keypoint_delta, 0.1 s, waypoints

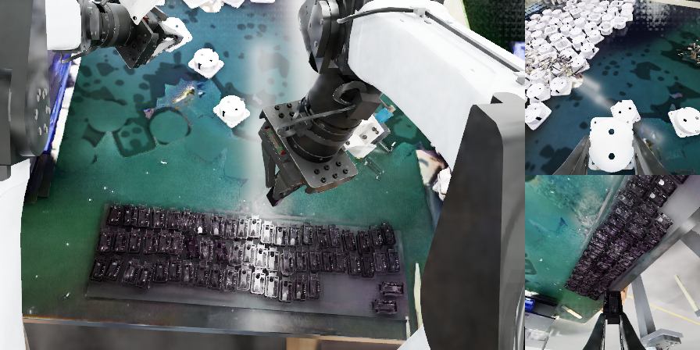R 90 522 282, -22 97 -10, 48 2 -88, 14. L -64 593 577, 64 54 55, 59 12 -80, 41. Camera 699, 12 86 49, 99 -13 0

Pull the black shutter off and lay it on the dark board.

R502507485544508515536507526 L492534523479526491484542471
